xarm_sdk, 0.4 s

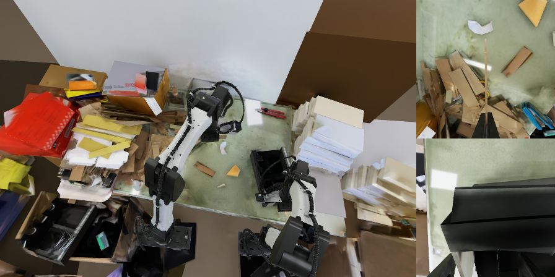R 165 -258 44, 0 -1 -100, 99 13 0, 61. L 349 51 221, 16 0 -99, -98 -14 -16, 1. Camera -90 30 979, 49 3 -87, 8 -100 1
right.set_servo_cartesian([164.8, -258.0, 44.1, -179.7, 0.4, 97.2])
right.set_gripper_position(556)
left.set_servo_cartesian([348.8, 51.5, 221.3, -170.7, -1.4, -82.2])
left.set_gripper_position(11)

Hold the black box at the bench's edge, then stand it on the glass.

right.set_servo_cartesian([167.1, -257.4, 41.3, -179.5, -0.1, 98.0])
right.set_gripper_position(564)
left.set_servo_cartesian([350.8, 51.3, 220.3, -170.7, -1.6, -81.9])
left.set_gripper_position(0)
